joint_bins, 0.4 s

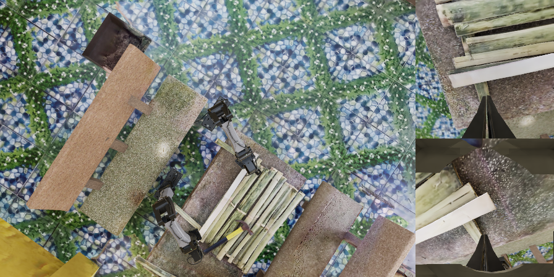R joints -28 97 71 -62 1 3, 272 -400 75, 1 -2 -100, -51 -86 1, 1. L joints -26 89 62 -46 -1 -14, 300 122 87, 26 -10 -96, -22 -98 4, 3. Camera 73 126 2012, -2 -1 -100, 83 55 -2

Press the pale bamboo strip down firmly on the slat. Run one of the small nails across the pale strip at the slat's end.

128 128 128 128 128 128 0 139 128 117 136 128 129 8
